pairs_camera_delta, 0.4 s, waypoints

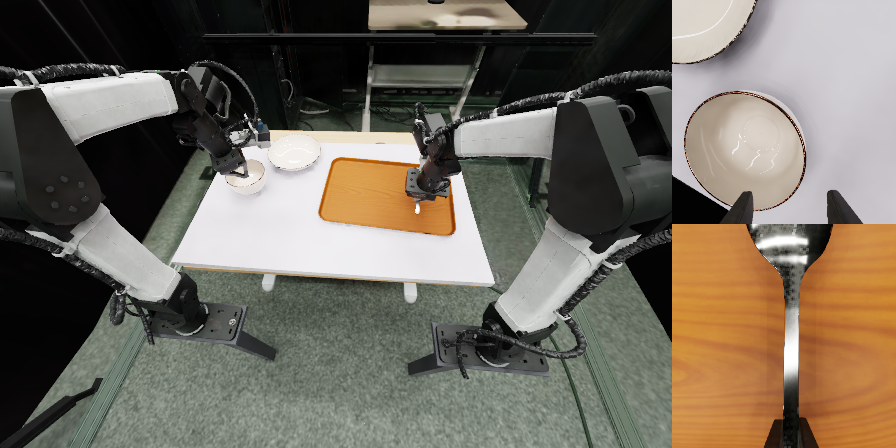R 229 -74 675, 4 33 94, 98 15 -10, 8. L -247 -147 637, 18 33 93, 40 84 -37, 41. Camera 559, -3 -57 -82

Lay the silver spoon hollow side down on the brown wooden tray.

R: position x=+6 y=+14 z=+12 rotation rx=-0.5 ry=+1.5 rz=-1.0 grip=-8 | L: position x=-8 y=+14 z=+8 rotation rx=-4.3 ry=-1.6 rz=-0.3 grip=+1
